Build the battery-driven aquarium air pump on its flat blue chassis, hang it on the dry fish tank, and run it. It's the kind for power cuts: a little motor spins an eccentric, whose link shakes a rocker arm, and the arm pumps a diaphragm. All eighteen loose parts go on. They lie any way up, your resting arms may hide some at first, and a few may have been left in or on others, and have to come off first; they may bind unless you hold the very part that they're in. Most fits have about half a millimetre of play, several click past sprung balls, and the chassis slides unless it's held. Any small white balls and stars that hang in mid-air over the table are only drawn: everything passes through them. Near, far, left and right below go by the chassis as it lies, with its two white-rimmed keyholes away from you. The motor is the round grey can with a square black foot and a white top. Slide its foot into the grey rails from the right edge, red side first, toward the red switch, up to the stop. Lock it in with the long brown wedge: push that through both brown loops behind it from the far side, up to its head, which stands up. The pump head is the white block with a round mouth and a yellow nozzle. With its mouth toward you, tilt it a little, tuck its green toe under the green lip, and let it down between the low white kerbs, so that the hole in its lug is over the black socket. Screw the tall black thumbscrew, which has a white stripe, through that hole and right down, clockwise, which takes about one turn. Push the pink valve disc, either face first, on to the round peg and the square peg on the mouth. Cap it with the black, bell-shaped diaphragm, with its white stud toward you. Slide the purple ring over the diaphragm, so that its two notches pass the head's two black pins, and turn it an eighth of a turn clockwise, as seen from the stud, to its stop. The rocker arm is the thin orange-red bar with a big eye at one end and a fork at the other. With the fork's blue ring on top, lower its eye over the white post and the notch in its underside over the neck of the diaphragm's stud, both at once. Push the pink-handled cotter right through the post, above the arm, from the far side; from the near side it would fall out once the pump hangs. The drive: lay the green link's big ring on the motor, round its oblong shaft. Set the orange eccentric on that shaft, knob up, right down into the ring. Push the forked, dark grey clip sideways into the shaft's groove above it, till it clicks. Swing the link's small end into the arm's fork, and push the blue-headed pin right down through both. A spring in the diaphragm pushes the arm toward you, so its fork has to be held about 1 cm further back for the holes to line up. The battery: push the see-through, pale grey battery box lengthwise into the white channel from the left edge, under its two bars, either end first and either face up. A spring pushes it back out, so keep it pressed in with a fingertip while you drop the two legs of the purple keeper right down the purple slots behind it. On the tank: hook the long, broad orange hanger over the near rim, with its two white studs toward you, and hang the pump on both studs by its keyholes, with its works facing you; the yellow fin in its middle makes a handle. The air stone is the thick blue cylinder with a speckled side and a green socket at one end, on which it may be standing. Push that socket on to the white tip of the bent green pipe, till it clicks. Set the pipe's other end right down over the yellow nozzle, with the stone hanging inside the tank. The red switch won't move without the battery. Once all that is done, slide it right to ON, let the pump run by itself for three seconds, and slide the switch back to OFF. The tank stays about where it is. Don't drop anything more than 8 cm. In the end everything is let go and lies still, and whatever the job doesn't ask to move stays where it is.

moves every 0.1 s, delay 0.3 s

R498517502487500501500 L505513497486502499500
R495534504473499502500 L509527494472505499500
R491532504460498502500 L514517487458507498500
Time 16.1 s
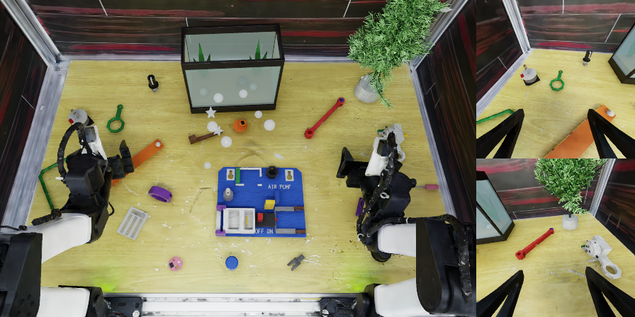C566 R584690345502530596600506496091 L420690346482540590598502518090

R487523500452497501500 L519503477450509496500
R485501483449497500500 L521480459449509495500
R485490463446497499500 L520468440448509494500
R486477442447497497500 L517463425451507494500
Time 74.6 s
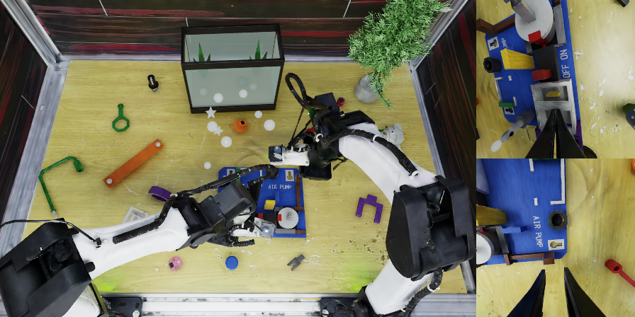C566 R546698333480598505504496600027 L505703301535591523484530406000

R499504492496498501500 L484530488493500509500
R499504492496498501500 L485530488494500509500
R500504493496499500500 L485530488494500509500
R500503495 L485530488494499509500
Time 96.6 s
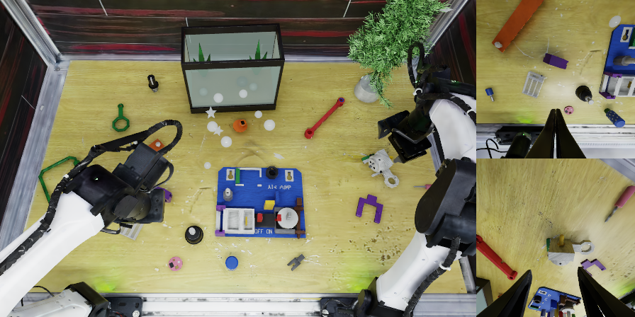C566 R601690345497600506541506409067 L455681302500598518600500501000

R503505495495502497500
R502505496496501498500
R501504497497501499500
R500502498
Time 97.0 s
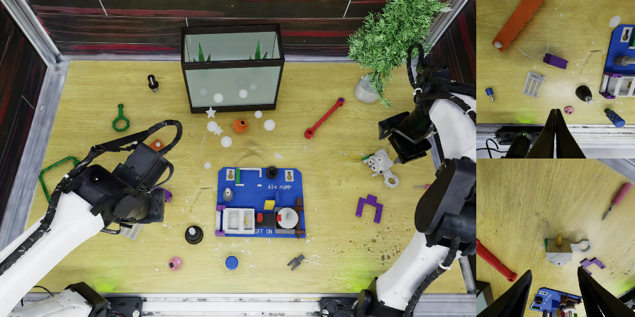C566 R601690345498600504538505408067 L455681302500598518600500501000

hold
hold
hold
hold
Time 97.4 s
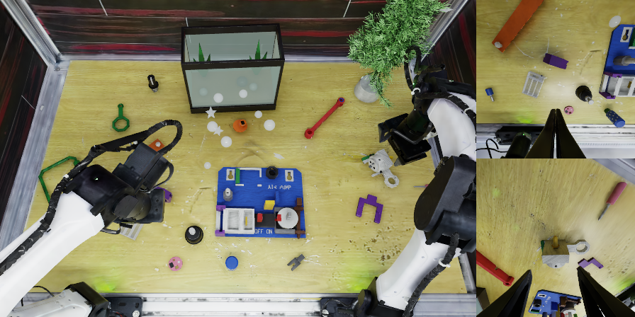C566 R602691344499600501537501407067 L455681302500598518600500501000

hold
R502509500
R504516500
R505519499
R504523497
R503523497
R503521498
R503518499
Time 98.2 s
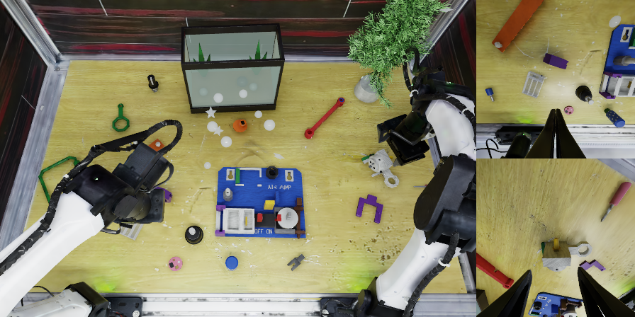C566 R602694344500600501537501407067 L455681302500598518600500501000

R503516499
R502516498
R502517497
R502516496
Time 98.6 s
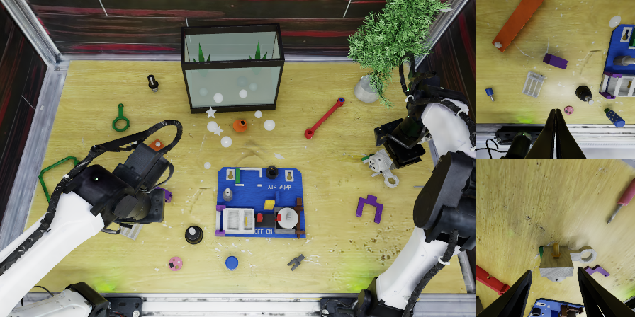C566 R602698344500600501537501407067 L455681302500598518600500501000

R502513497
R502510497
R502508496
R501508496
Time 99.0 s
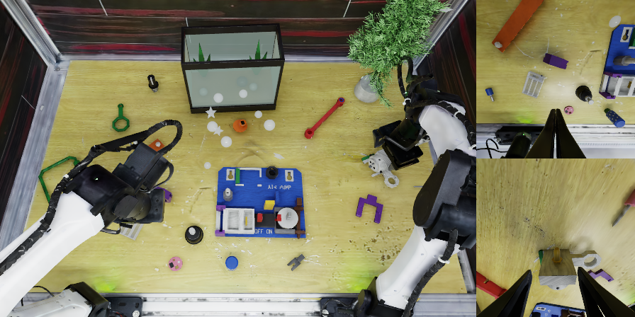C566 R602701344500600502537501407067 L455681302500598518600500501000

R501508495
R501506496
R502504498
R501502499
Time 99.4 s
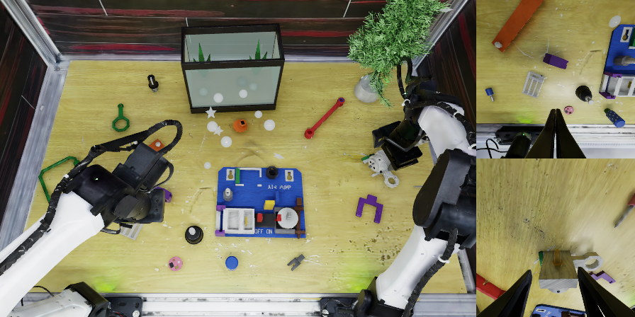C566 R602702344500600502537502407067 L455681302500598518600500501000

hold
hold
hold
hold
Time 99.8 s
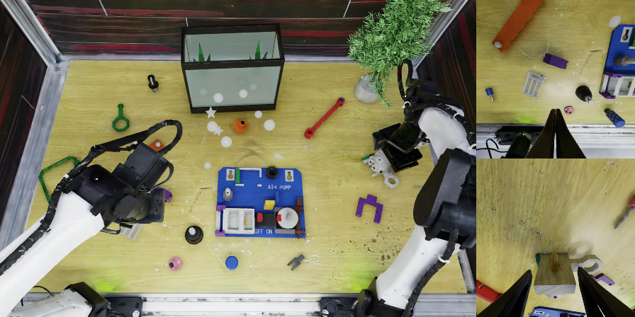C566 R603703344500600501537501407067 L455681302500598518600500501000

R499499501500500500469 L507498493501493494516
R499499501500500500469 L515497487503487489516
R499499501500500500484 L526507475500478485539
R500499500500500500489 L537514467497471483528
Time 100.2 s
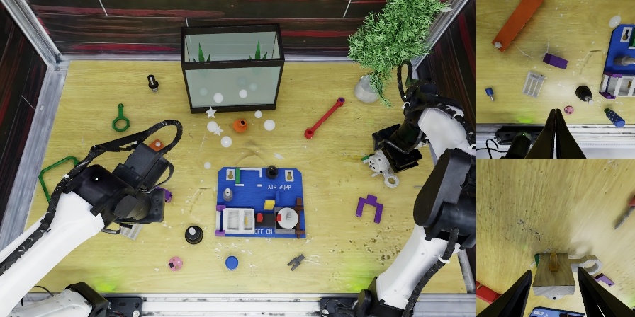C566 R603703343500600501537501407060 L455681301500598518600500501002

R500499500500500500489 L536527463492469486528
R500499500500500500489 L533533462489469490514
R499489499499500501490 L524533466489473496507
R499480498 L519531471489478500500
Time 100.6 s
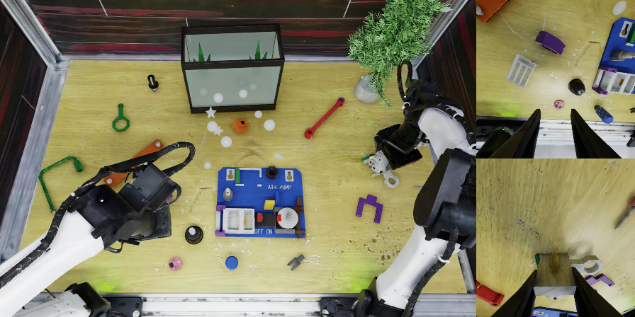C566 R603703343500600501537501407048 L461685292506599516598491517045

R487471503502500504490 L512526480491484502500
R476465509507500506490 L507521485493489504500
R454465513510500512490 L505512492496493502500
R435462517512499517490 L505505496498495500500
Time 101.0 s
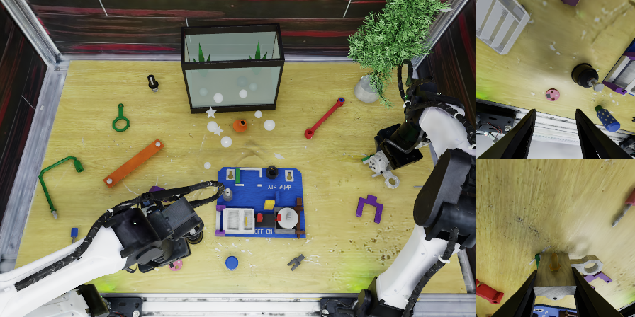C566 R602702343499600499537500407048 L467696280503600505592495538055

R423462518512499520490 L504501498499497499500
R421464515510499522490 L503500498
R423466510507500523490 L502500498
R423466507506500524490 L502500498
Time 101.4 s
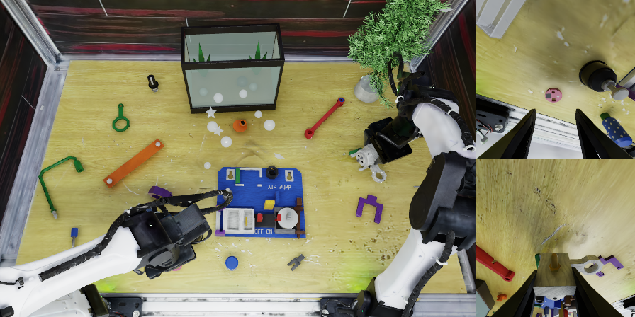C566 R593698345490599503539506408048 L468700278500600501590500544055

R423464503504500524490 L502500499
R421463501503499525490 L502500499
R421462497501498525490
R422461494499498526490
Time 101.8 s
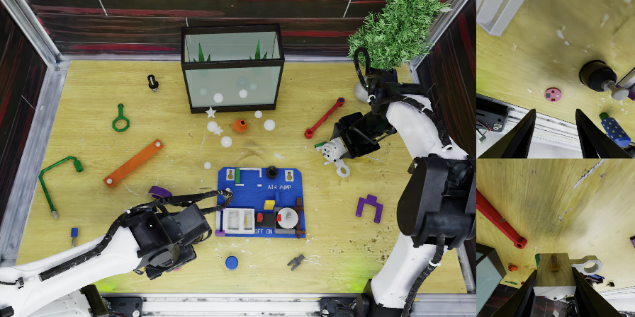C566 R566693347467594504540518410048 L468700278501600500589499545055

R423461490497498526490
R424462486495497526490
R425463480492497525490
R426463477490496526490
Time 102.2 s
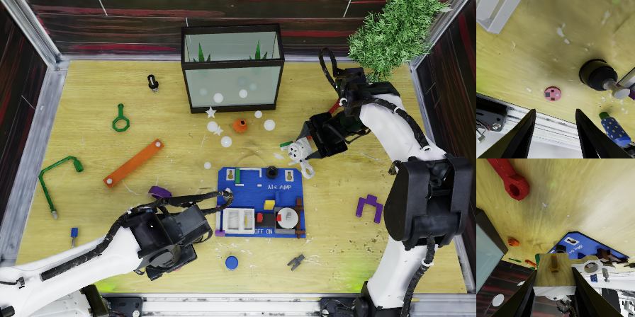C566 R546689344450587499540522411048 L468700277501600500589499545055

R427464472486495525490
R429465469484494525490
R432469466480493523490
R435473463478492522490
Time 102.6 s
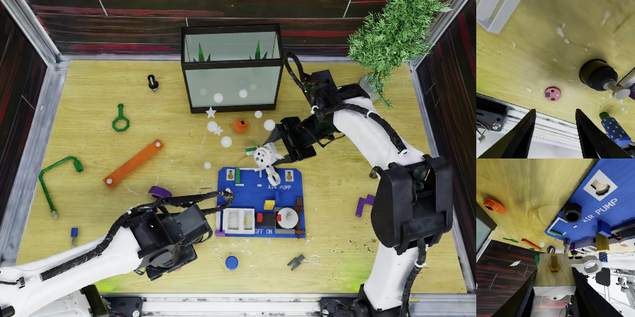C566 R521682336432572486541521411048 L468700277501600500589500545055

R443478464478493519490
R451481466478493516490
R463488476482495512490
R473495484485497508490
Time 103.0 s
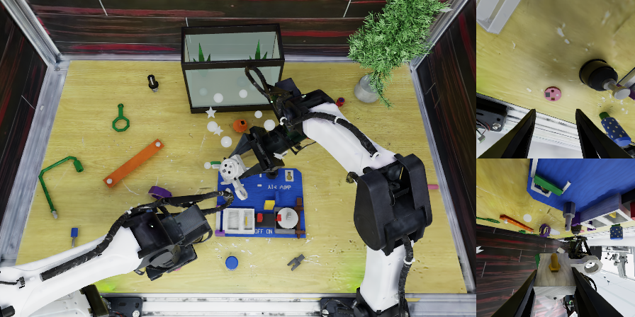C566 R501678325423555468546513412048 L468700277501600500589500545055

R484494493490499506490
R490489498494500506490
R492486500497500506490
R493485500498500506490
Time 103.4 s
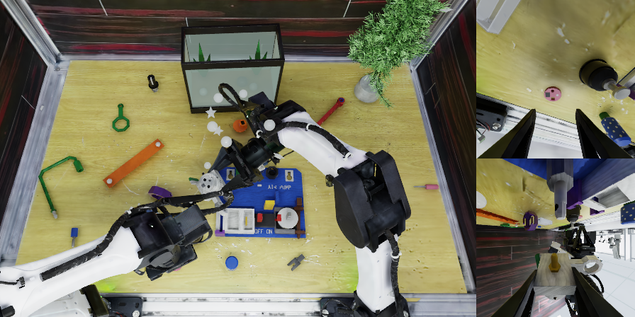C566 R491679317422544455551502414048 L468700277501600500589500545055

R493486500498500505490
R494487500498500505490
R495489500498500504490
R496493499498500503490
